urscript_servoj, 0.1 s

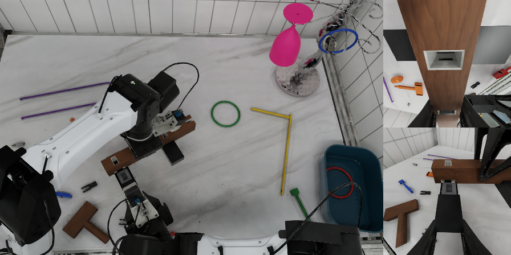R joints 84 101 49 7 46 34, 158 91 98, 76 44 -48, 50 -87 0, 38. L joints -39 112 97 -78 -1 21, 282 82 125, -2 5 -100, -86 -50 -1, 32. Camera 0 11 849, 42 -7 -90, -3 -100 6
servoj([1.4706, 1.7552, 0.8637, 0.1285, 0.8018, 0.5979]) # right
rq_move(149) # right
servoj([-0.6767, 1.9547, 1.6970, -1.3662, -0.0222, 0.3654]) # left
rq_move(166) # left

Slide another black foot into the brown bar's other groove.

servoj([1.4713, 1.7545, 0.8638, 0.1222, 0.7996, 0.6040]) # right
rq_move(183) # right
servoj([-0.6907, 1.9550, 1.6933, -1.3624, -0.0217, 0.3624]) # left
rq_move(199) # left
